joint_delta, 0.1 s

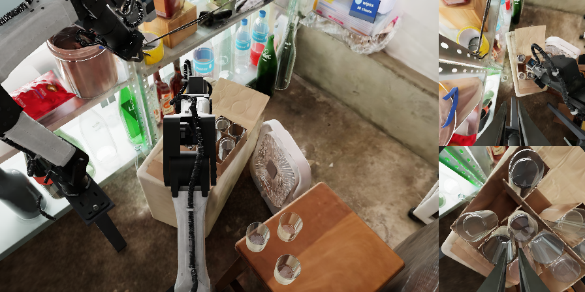R joints 48 142 105 -35 -4 -11, 349 170 79, 15 26 -95, 86 -51 -1, 18. L joints 13 75 80 -71 1 3, 284 294 362, 40 7 -91, 18 -98 0, 18. Camera -32 -327 960, 39 40 -83, 72 -69 0

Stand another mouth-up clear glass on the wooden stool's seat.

R498507503510494501501 L500500500500500500501
